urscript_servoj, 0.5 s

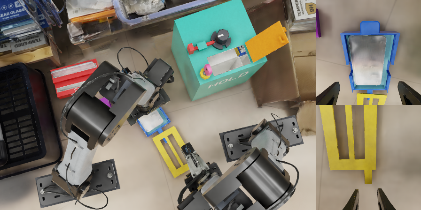R joints 119 117 25 -1 11 103, -59 -77 54, 20 5 -98, 28 -96 1, 29. L joints -51 122 48 -17 1 -70, 176 32 66, -3 0 -100, 34 -94 -1, 90. Camera -8 36 1157, 16 -4 -99, -23 -97 0
servoj([2.0801, 2.0427, 0.4415, -0.0223, 0.1982, 1.8018]) # right
rq_move(173) # right
servoj([-0.8848, 2.1307, 0.8346, -0.2904, 0.0211, -1.2244]) # left
rq_move(6) # left

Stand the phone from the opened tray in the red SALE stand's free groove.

rq_move(171) # right
servoj([-0.8965, 2.1460, 0.8366, -0.2807, 0.0239, -1.2410]) # left
rq_move(5) # left
